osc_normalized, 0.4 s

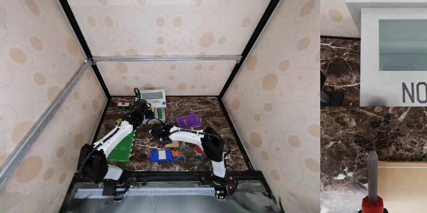R 243 22 61, 33 -4 -94, 3 -100 5, 15. L 412 189 256, 89 8 -46, 9 -100 1, 18. Camera -130 60 887, 64 -1 -76, -1 -100 0

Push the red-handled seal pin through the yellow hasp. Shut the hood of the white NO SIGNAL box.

[0.129, -0.188, 0.040, -0.191, -0.282, 0.274, 0.77, -0.106, -0.017, -0.303, 0.008, -0.168, 0.002, 0.69]
